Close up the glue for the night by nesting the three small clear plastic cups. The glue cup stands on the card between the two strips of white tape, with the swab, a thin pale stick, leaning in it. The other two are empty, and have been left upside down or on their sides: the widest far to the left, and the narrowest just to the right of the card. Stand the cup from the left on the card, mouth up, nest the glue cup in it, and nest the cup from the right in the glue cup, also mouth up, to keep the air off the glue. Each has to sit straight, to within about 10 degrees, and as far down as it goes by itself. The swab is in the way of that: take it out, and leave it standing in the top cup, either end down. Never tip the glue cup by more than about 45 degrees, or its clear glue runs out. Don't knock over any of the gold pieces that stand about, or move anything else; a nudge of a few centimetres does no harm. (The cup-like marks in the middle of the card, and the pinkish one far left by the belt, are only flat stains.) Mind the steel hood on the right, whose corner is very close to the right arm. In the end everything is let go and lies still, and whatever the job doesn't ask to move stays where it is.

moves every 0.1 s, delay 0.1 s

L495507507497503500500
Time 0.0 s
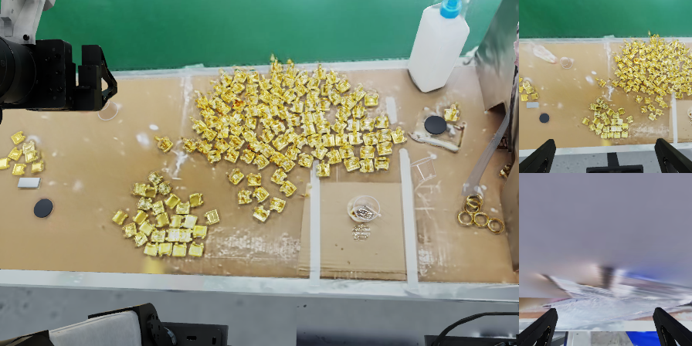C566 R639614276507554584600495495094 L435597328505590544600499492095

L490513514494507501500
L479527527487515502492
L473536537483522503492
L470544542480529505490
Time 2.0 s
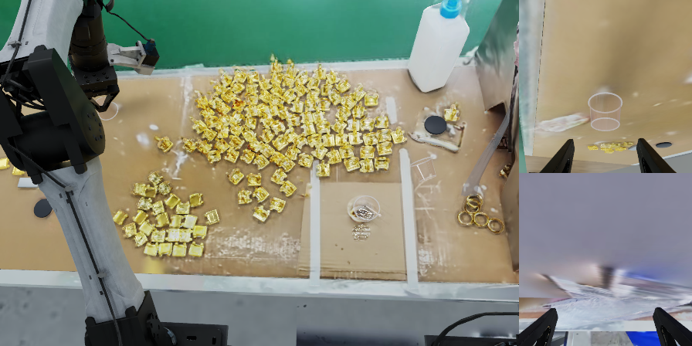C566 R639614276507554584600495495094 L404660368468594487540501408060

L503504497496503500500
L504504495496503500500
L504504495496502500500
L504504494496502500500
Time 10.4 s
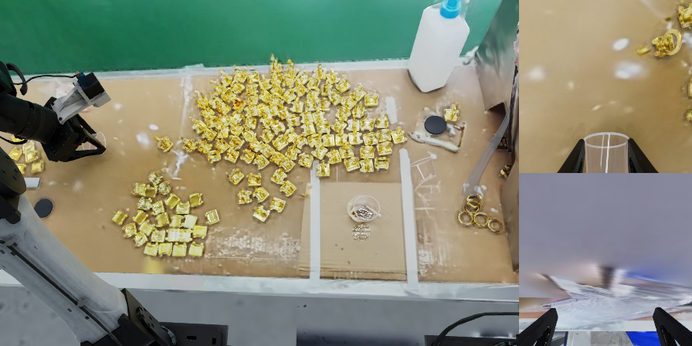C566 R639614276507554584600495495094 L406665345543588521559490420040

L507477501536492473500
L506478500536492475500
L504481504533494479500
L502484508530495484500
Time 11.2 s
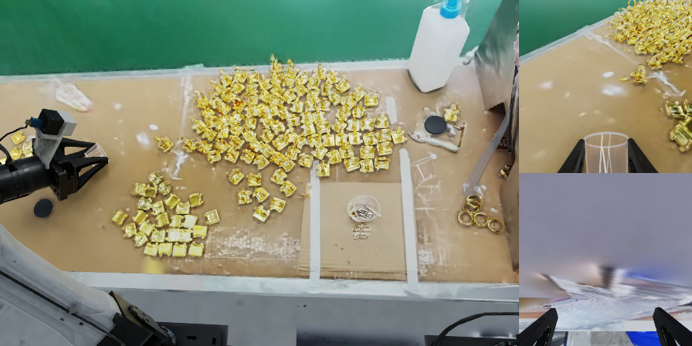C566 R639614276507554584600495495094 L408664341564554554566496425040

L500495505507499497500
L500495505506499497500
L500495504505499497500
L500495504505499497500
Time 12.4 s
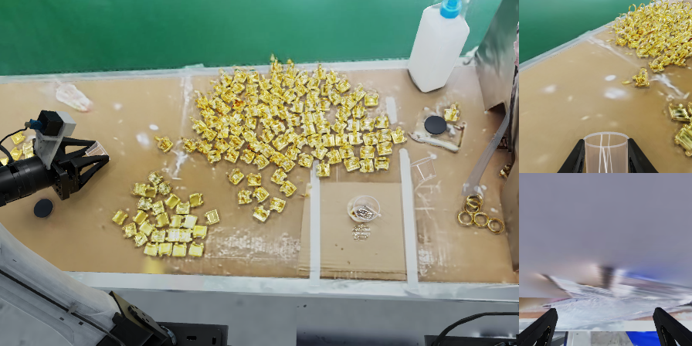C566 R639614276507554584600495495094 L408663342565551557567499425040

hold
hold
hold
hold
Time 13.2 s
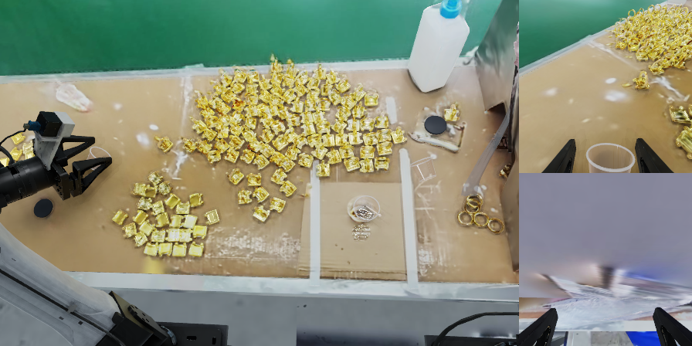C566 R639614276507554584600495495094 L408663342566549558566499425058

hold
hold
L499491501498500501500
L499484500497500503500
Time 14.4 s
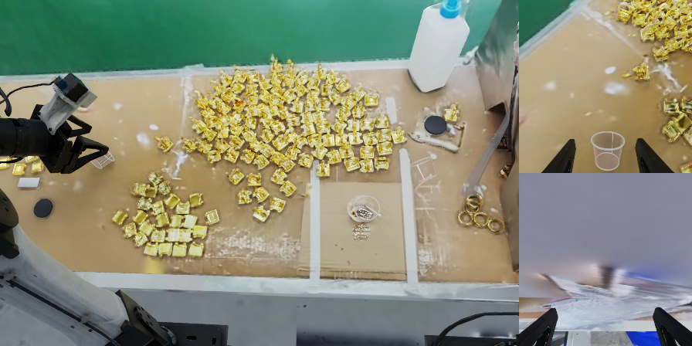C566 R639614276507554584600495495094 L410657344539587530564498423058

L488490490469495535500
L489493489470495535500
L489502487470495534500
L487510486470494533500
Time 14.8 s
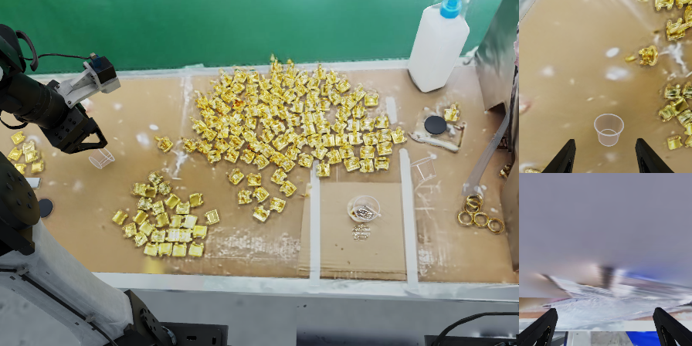C566 R639614276507554584600495495094 L410653345514599510564499423058

L485511486473494531500
L484507487477494529500
L484501490484495523500
L485499493490496518500
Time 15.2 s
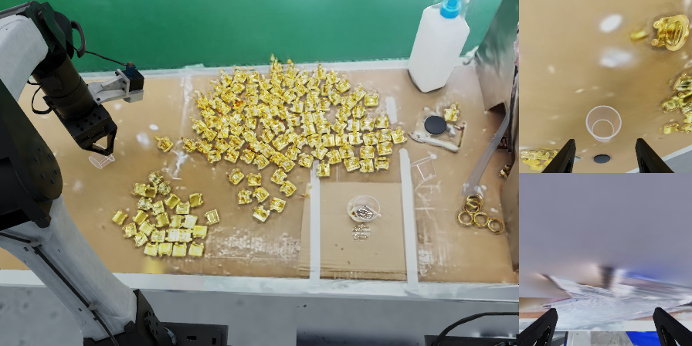C566 R639614276507554584600495495094 L410659342490598485565495424058

L487497494494497513500
L490496496497498510500
L493496499498499508500
L494496500499500507500
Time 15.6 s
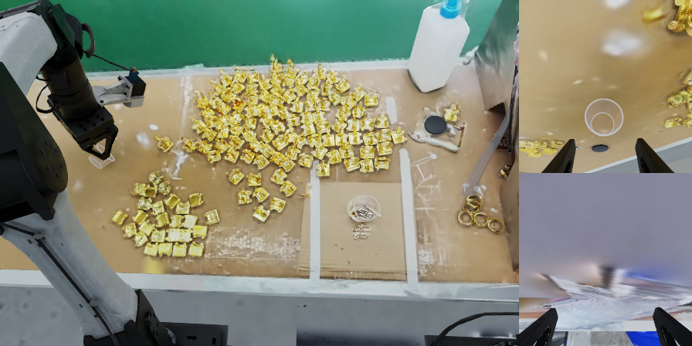C566 R639614276507554584600495495094 L408659341484596479567495426058

L494496500499500507500
L495496501499500507500
L495496501499500507500
L495496501499500506500
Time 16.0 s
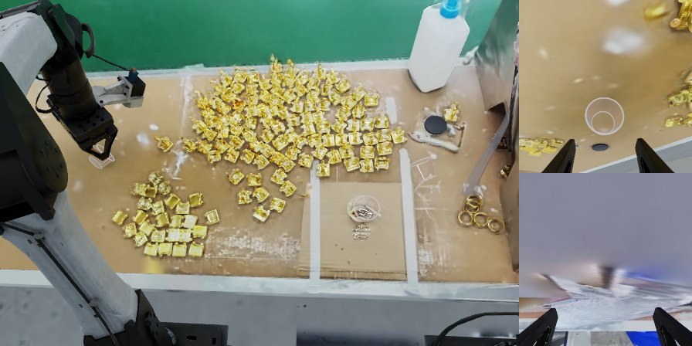C566 R639614276507554584600495495094 L408659341483596479567496426058

L495496501500500506500
L495496501500500506500
L495497501500500506500
L495497501500500506500
L495497501500500506500
L495496501500500506500
L495497501500500506500
L496497501500500505500
L497497501500500505500
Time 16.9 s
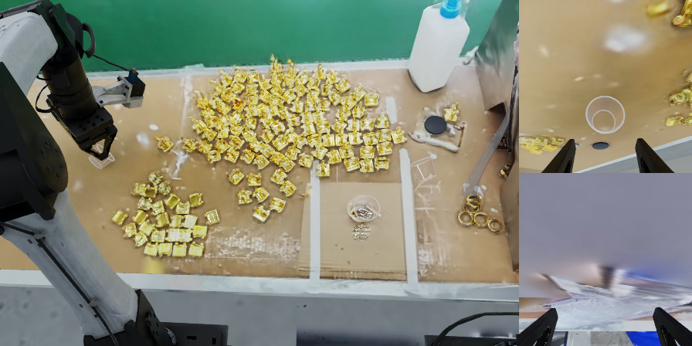C566 R639614276507554584600495495094 L407659341482596479567496426058

L497497501500500505500
L497497501500500505500
L497497501500500504500
L497497501500500504500
L497497501500500504500
L497497501500500504500
L497497501500500504500
L497497501500500504500
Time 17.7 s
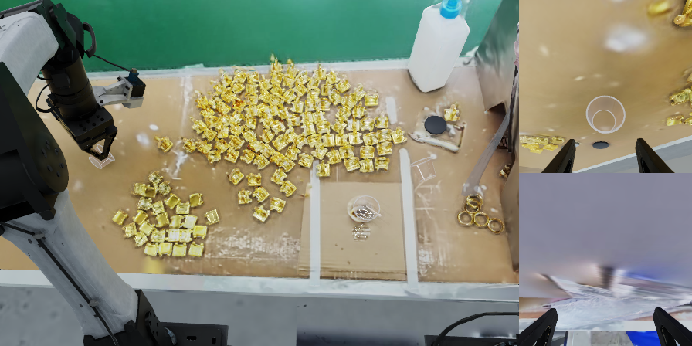C566 R639614276507554584600495495094 L407659341481596479567497426058

L497497501500500504500
L498498501
L498498501
L499498501
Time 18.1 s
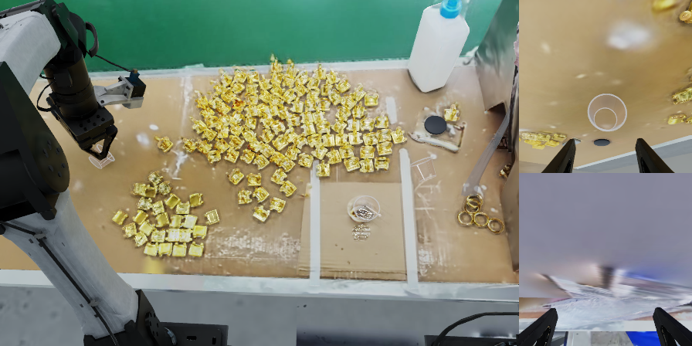C566 R639614276507554584600495495094 L407659341478595478567498426058

L499499501
hold
L503507502501503501500
L506516503501507501500
L506524502501507501500
L503526502501505500500
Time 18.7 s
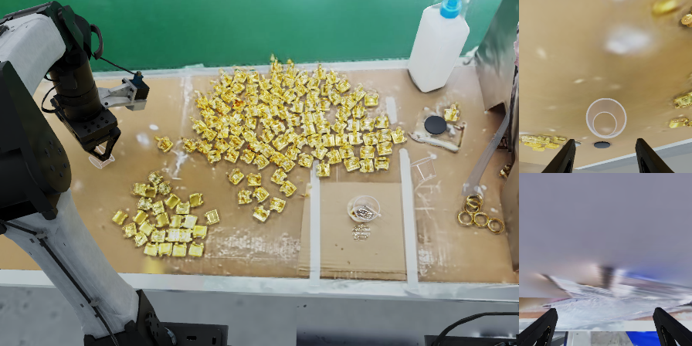C566 R639614276507554584600495495094 L408661340477595478566499425058

L499521505502503500500
L497518505
L498514503
L498510500
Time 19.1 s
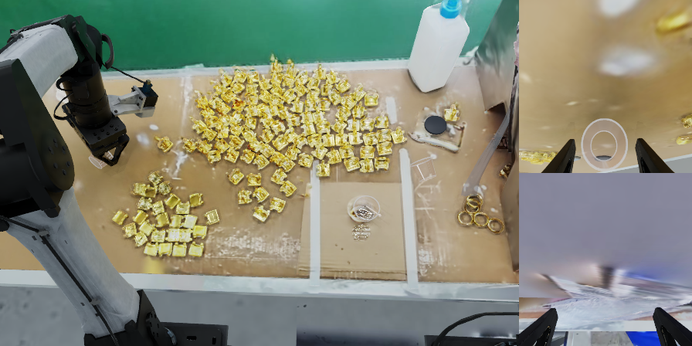C566 R639614276507554584600495495094 L409666341477595480564500423058

L499507500
L499506499
L499506498
L499506497
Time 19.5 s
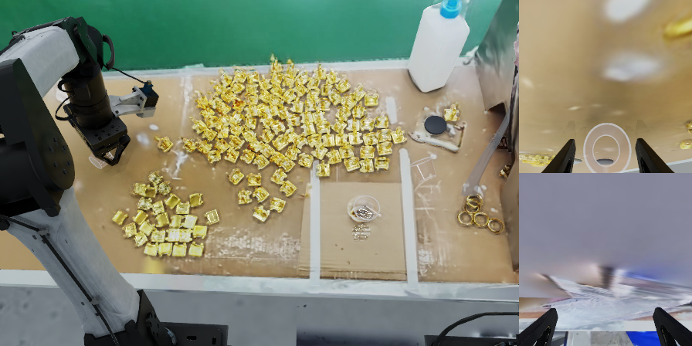C566 R639614276507554584600495495094 L409667342476595481564500423058

L499506497
L499506497
L499505498
L499505498
L499504498
L499504498
L499504498
L499504498
L499504498
L499504497
L500504498
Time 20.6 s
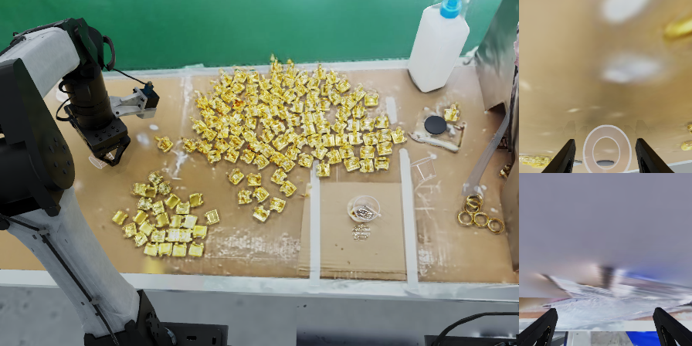C566 R639614276507554584600495495094 L409668342476595481563500422058

L500502499
hold
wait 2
L499501500500500500495
L499501500500500500495
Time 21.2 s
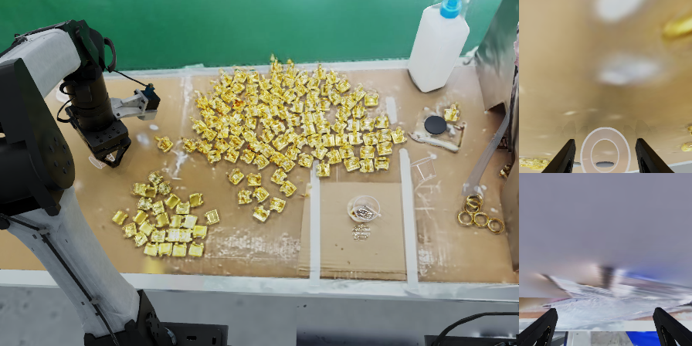C566 R639614276507554584600495495094 L409668341477595481563500422057

L500501500500500500494
L500500500500500500494
L500500500500500500494
L500500499500500500494
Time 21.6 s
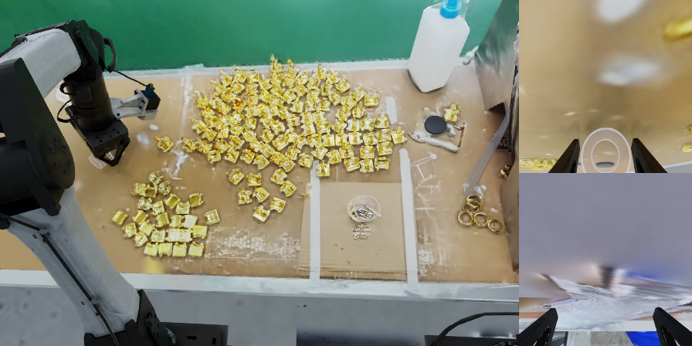C566 R639614276507554584600495495094 L409668341476595481563500422050

L500500499500500500494
L500500499500500500494
L500500500500500500494
L500500500500500500494
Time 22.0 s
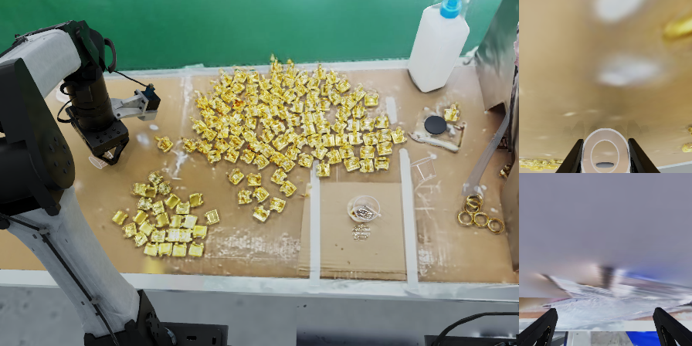C566 R639614276507554584600495495094 L409668341477595480563500422042

L500500500500500500494
L500500500500500500495
L500500500500500500495
L500488499502498499507
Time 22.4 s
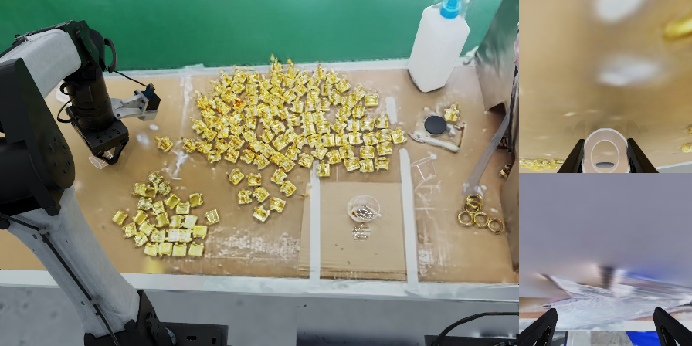C566 R639614276507554584600495495094 L409668341477595480563500422041

L501477499503495497500
L517459493508491492500
L532441488514487487500
L554441480520487483500
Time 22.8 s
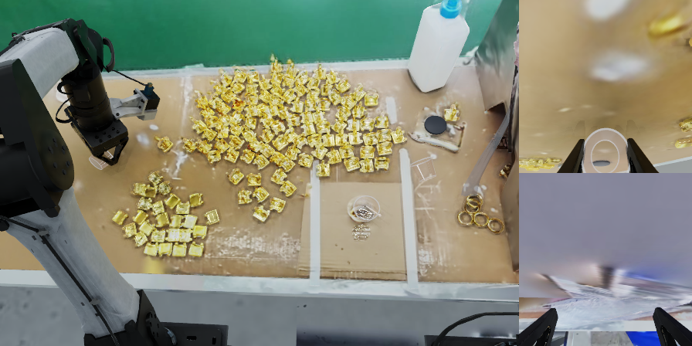C566 R639614276507554584600495495094 L412663340482597482566499425041

L572453472522489481500
L585475467521493479500
L590489474522496478500
L588492480523499477500
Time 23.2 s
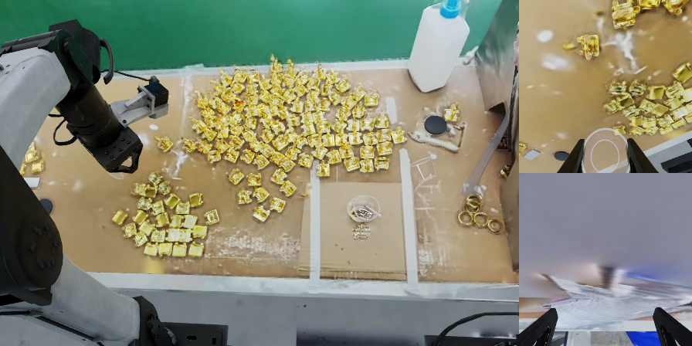C566 R639614276507554584600495495094 L433653325499600498570499428041

L585490484525500477500
L586488486526502476500
L587488486526504475500
L587487486524504474500
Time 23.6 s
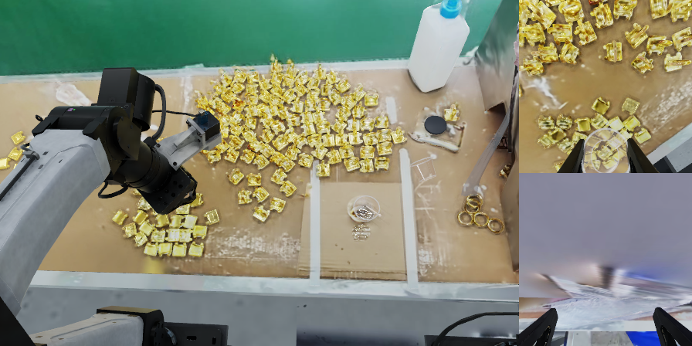C566 R639614276507554584600495495094 L458654313519597516564500423041

L587485486523504472500
L588484486522503471500
L588482486521502470500
L586481488520498470500
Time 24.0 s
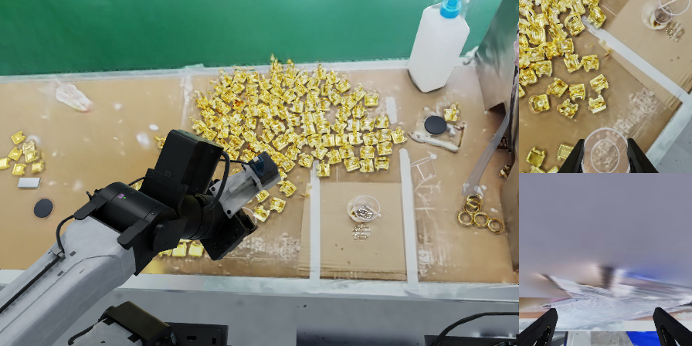C566 R639614276507554584600495495094 L480655302539589526554501416041

L584480492520494469500
L575484498519490470500
L569487503518487470500
L552492511516484471500
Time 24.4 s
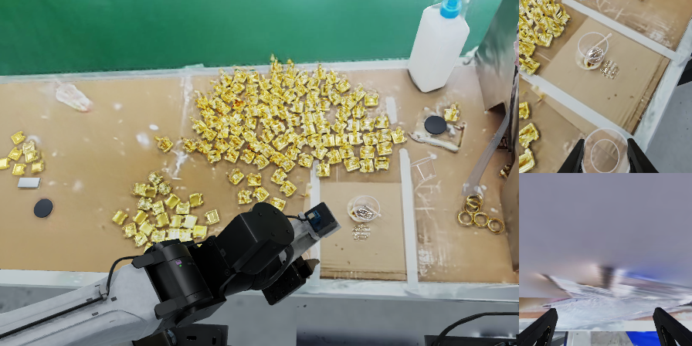C566 R639614276507554584600495495094 L502660291555577532547503412041

L541492515515482471500
L530486518513484473500
L517493514509487480500
L508493509504491486500
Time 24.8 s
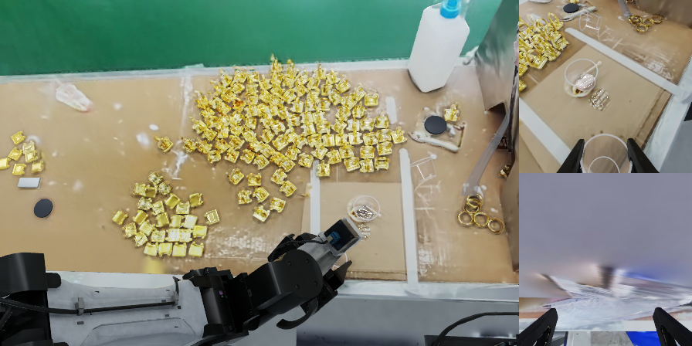C566 R639614276507554584600495495094 L513664292563561548558504418041

L505492505502494490500
L502491503501496494500
L502492503501497495500
L502492503501498495500
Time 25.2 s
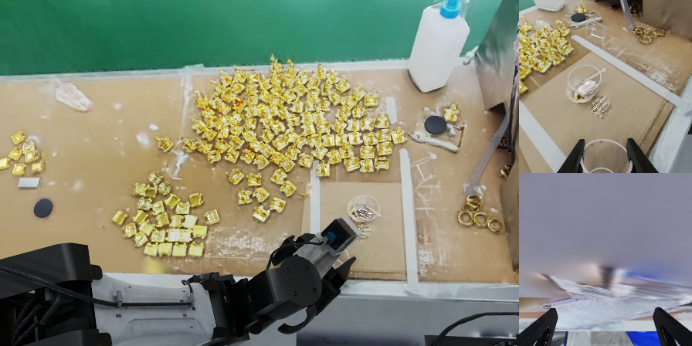C566 R639614276507554584600495495094 L514664293564557551561502421041

L503492503501498495500
L503492502501498496500
L503492502501498496500
L503492503501498496500
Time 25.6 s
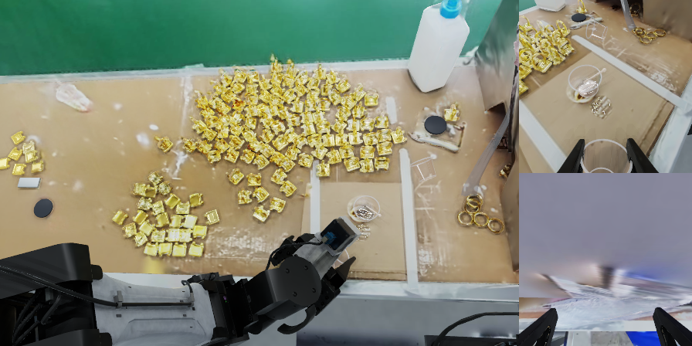C566 R639614276507554584600495495094 L513664293564557551562502421041

L503492503501498496500
L503492502501498496500
L503492503501498496500
L503492503501498496500
L503492502501498496500
L503492502501498496500
L503492503501498496500
L503492503501498496500
L503492502501498496500
L503492502501498496500
L503492502501498496500
L503492503501498496500
L503492502501498496500
L503492502501499496500
L503492502501499496500
L504492501501499496500
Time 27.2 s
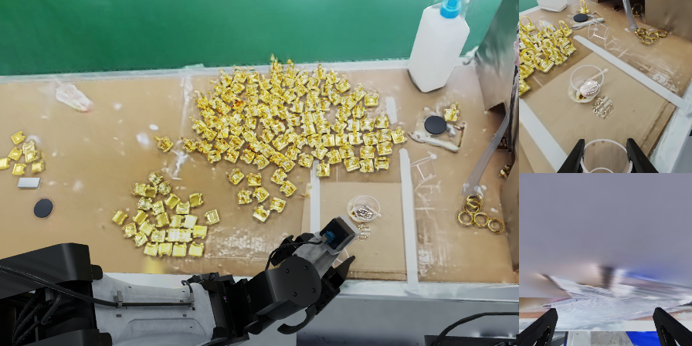C566 R639614276507554584600495495094 L513664293564556552562502422041

L504486502504496493500
L504480502506493491500
L508477507510487486500
L512475514514481481500
L512481516516479480500
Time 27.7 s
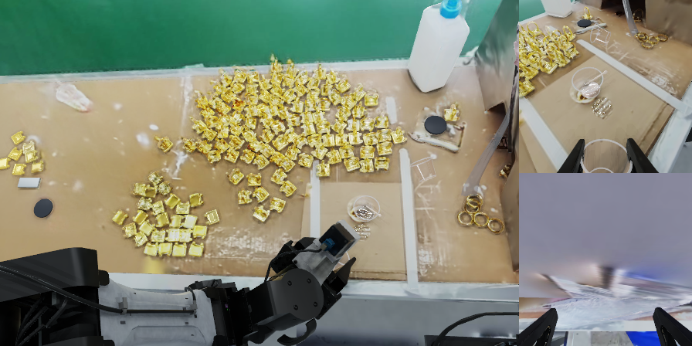C566 R639614276507554584600495495094 L514664292563552558566504425041

L510483516516479478500
L508484513512484481500
L505485511509488483500
L503484508505492487500
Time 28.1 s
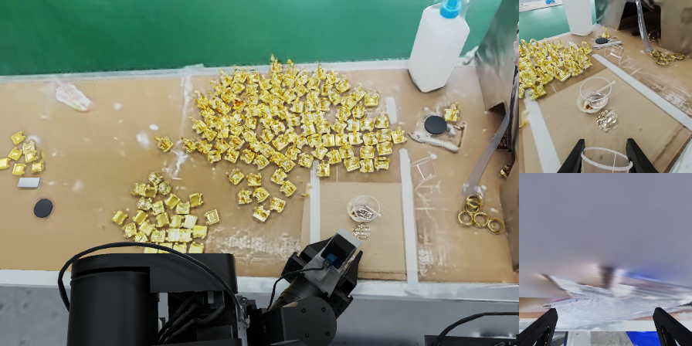C566 R639614276507554584600495495094 L516665295558537573577507436040

L504484506503494489500
L504485504502496491500
L506486502502498492500
L506487501501498492500
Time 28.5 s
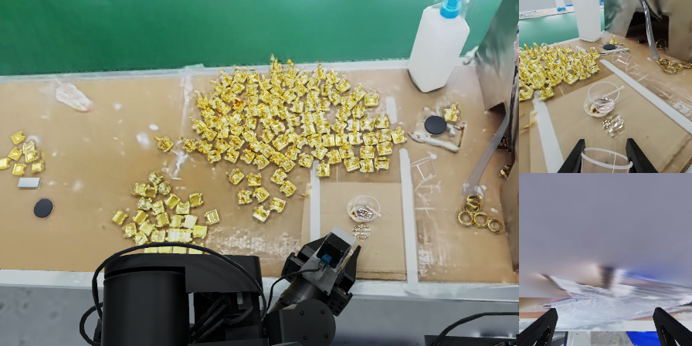C566 R639614276507554584600495495094 L515664296555533577580505440040

L506488501501499493500
L506489501501499493500
L506489501501499493500
L506489501501499493500
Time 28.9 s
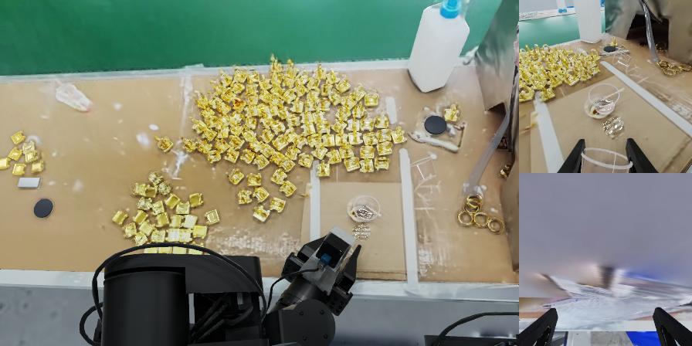C566 R639614276507554584600495495094 L515664296555532577580505440040

L506490501501499494500
L506490501501499494500
L506490501501499494500
L506490501501499494500
L506490501501499494500
L506490500501500494500
L505491500500500494500
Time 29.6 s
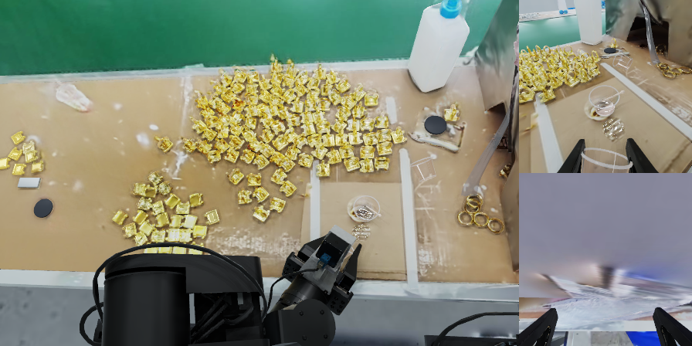C566 R639614276507554584600495495094 L516663297555531577581504441040

L504494500500500496500
L503496500
L503496500
L502496500
L502496500
L502496500
L502496500
L502496500
L502496500
L502496500500500498519
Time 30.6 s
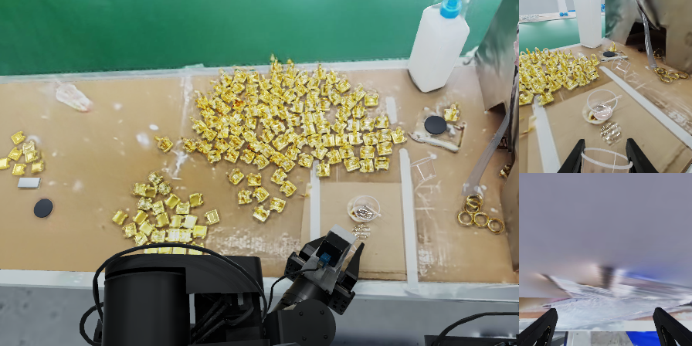C566 R639614276507554584600495495094 L516662297556529577581502441040

L502496500500500498519
L502496500500500498512
L502496500
L502496500
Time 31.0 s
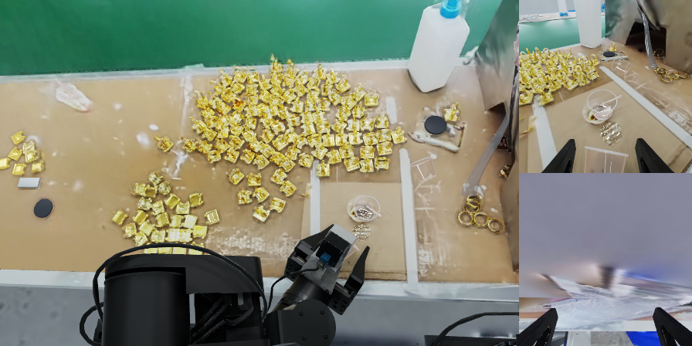C566 R639614276507554584600495495094 L516662297556529577581502441058

L502496500
L501488500499499498500
L501480500498499499500
L501478500494497501500
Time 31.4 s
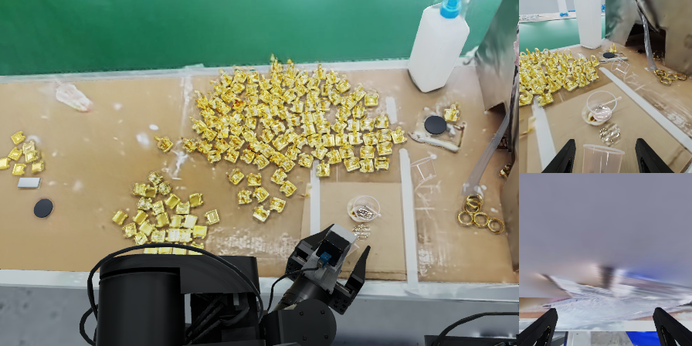C566 R639614276507554584600495495094 L517660297556529578581500441058

L499485501491495506500
L499499505485493512500
L498509508482491517500
L500516515475489520500
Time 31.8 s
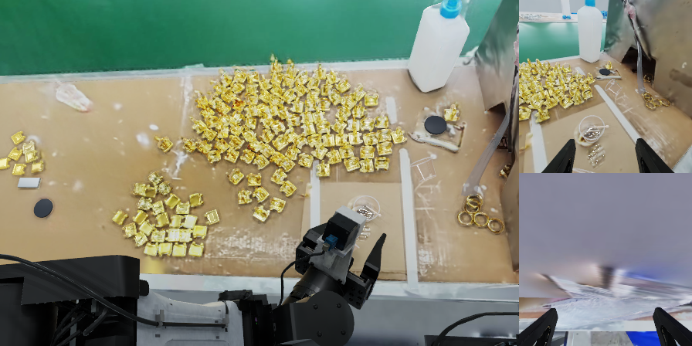C566 R639614276507554584600495495094 L521648297555531578583491445058

L501520519470487520500
L502523523464485519500
L503528521460485519500
L503535519456486518500
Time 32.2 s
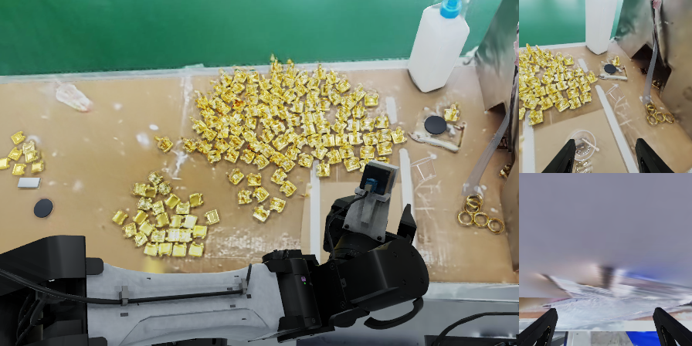C566 R639614276507554584600495495094 L529644306541553574591486460058

L501535516454486516500
L502531513453486512500
L503527511452487509500
L505524509452488505495
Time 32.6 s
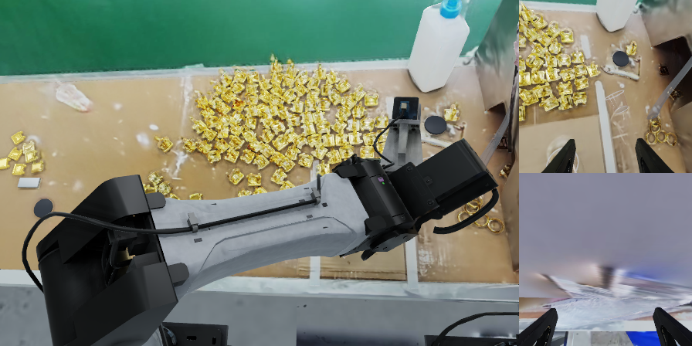C566 R639614276507554584600495495094 L539648319525583550597481484058

L506523507451488503495
L507521506451489500500
L509519504451490498500
L505522497455492497500
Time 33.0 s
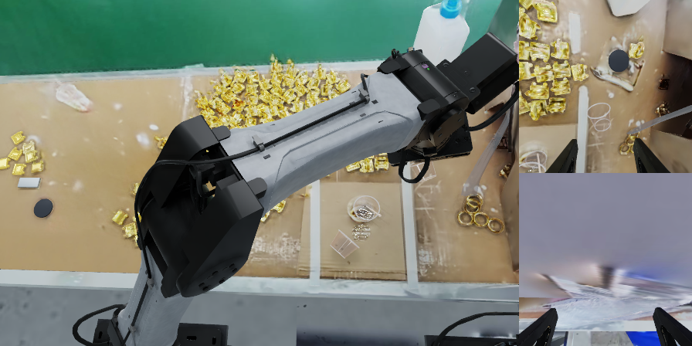C566 R639614276507554584600495495094 L547650329525594522597474503054

L501524491458493497500
L493526481466496499500
L491525478473498500500
L489518478481499502500
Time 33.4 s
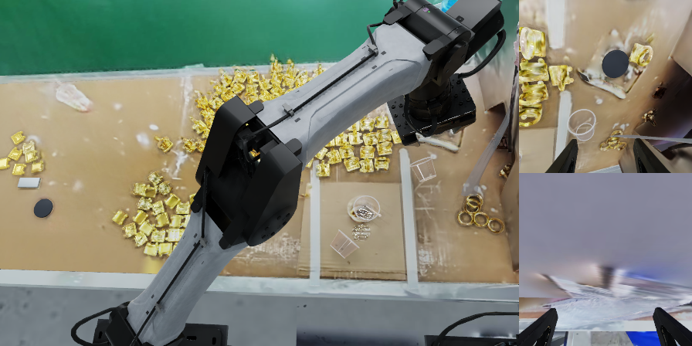C566 R639614276507554584600495495094 L551655333530595493594472519054

L491513483486499502500
L491514487489499503500
L490514490491499504500
L490514491491499504500
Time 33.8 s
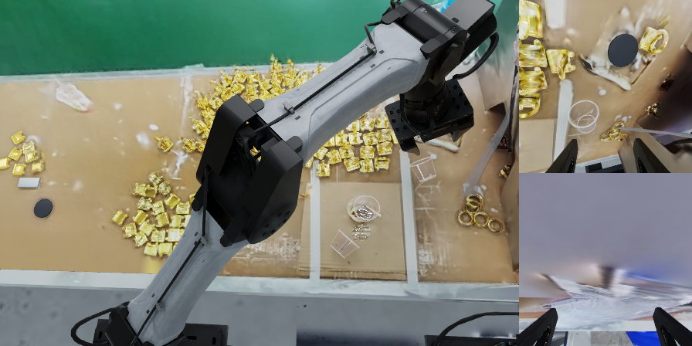C566 R639614276507554584600495495094 L551655331531594489594471520054

L490514491492499504500
L490514491492500504500
L490514491492500504500
L490514491492500504500
L490514492492499504500
L490514492492499504500
L489514492492499504500
L489514491492500504500
L489514492492500504500
L490513492492500504500
L490513492492499504500
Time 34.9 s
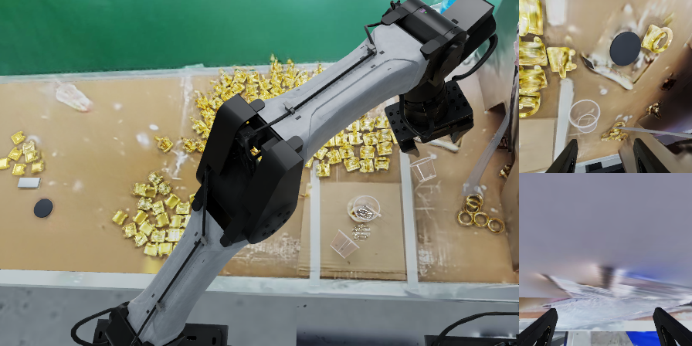C566 R639614276507554584600495495094 L551655330531594488594472521054

L490512493493499504500
L491512493493499504500
L490513493493500504500
L490513493493500504500
L491512493493500504500
L491512493493499504500
L491512493493499504500
L491512493493500504500
L491512493493500504500
L491512493493500504500
L491512494493499503500
L492512494493499503500
L493510495494499503500
L492509495495500503500
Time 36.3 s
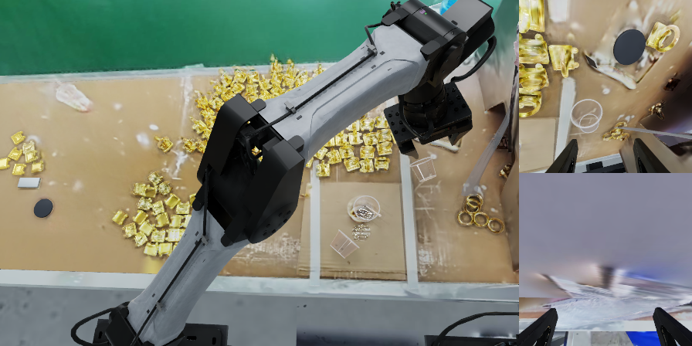C566 R639614276507554584600495495094 L550656330530594487594473521054

L493509496495500503500
L493507496495500502500
L494507496495499502500
L494507497496499502500
